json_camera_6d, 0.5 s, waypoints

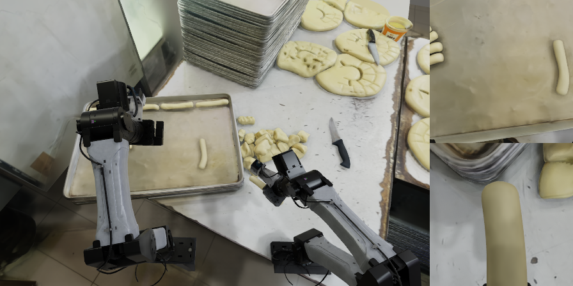R 185 164 824, -24 26 94, 68 -65 35, 24. L -205 -25 690, 4 4 100, 100 1 -4, 95. Camera 894, -1 -52 -86
{"right": {"position": [0.185, 0.164, 0.824], "rotation": [-0.696, -0.718, 0.020, 0.678, -0.647, 0.350], "gripper": 0.024}, "left": {"position": [-0.205, -0.025, 0.690], "rotation": [0.016, -0.999, 0.042, 0.999, 0.015, -0.039], "gripper": 0.095}}

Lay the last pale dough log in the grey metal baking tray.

{"right": {"position": [0.164, 0.133, 0.798], "rotation": [-0.603, -0.786, 0.135, 0.779, -0.544, 0.313], "gripper": 0.020}, "left": {"position": [-0.205, -0.025, 0.690], "rotation": [0.017, -0.999, 0.042, 0.999, 0.015, -0.039], "gripper": 0.095}}
